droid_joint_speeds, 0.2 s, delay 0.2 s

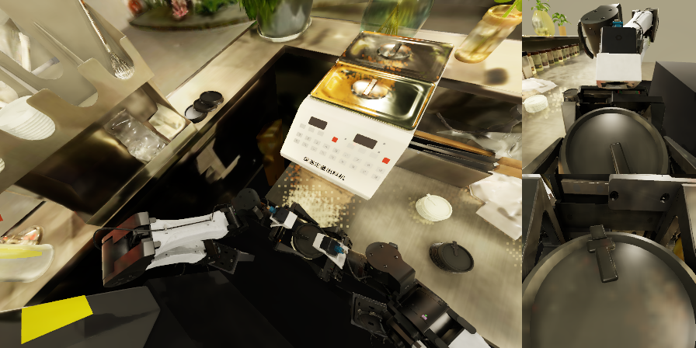R joints 51 48 27 -9 -24 -13, 130 -38 185, 18 88 -45, 98 -20 -1, 89. L joints -44 76 26 49 58 -1, 136 -17 231, -20 -98 -1, -98 20 3, 90. Camera 68 12 728, 39 27 -88, 31 -94 -15

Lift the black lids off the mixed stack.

[-0.38, -0.63, -0.35, -0.24, 0.23, 0.07, 0.11, 0.00, 0.01, -0.01, 0.01, 0.00, 0.00, 0.10]
